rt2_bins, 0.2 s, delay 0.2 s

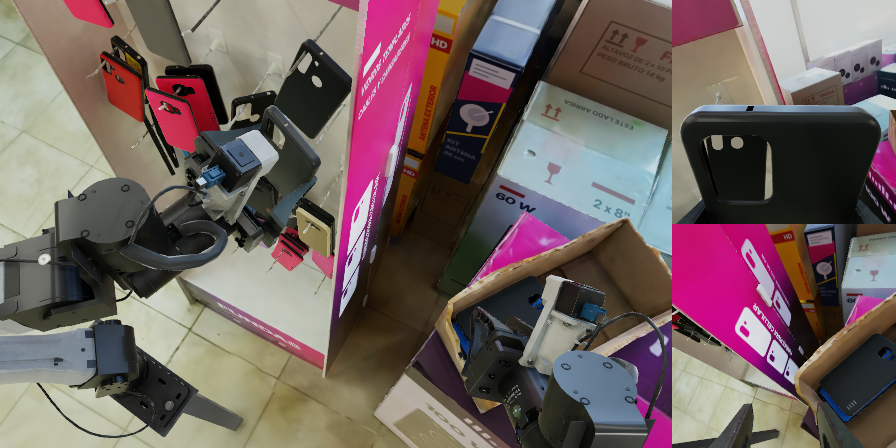R 285 -105 253, 67 51 -54, 38 -86 -34, 43. L 280 169 367, 97 -23 -5, -23 -93 -30, 74. Camera 65 -33 809, 37 24 -90, 54 -84 0

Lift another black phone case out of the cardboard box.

0 136 122 124 118 146 108 135 142 132 127 128 125 131 95
